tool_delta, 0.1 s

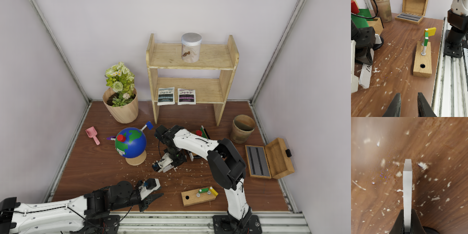R -3 834 386, 3 100 -3, -54 4 84, 6. L -68 763 226, 85 43 31, 34 1 -94, 25. Camera 883, 0 77 64, 100 0 0

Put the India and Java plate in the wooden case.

R499501489497500501494 L500500500500500500501
